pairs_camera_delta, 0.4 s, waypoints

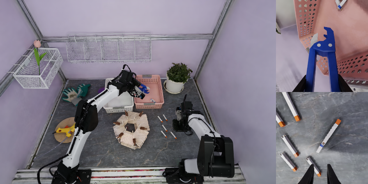R 249 234 887, -9 48 87, 100 6 7, 24. L 2 -44 1007, 51 -5 86, -58 71 39, 48. Camera 874, 0 -64 -77

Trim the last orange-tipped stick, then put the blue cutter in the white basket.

R: position x=+10 y=-36 z=+16 rotation rx=-8.3 ry=+15.7 rz=+16.3 grip=+1 | L: position x=+0 y=+0 z=+0 rotation rx=-0.1 ry=+0.1 rz=+0.0 grip=-1
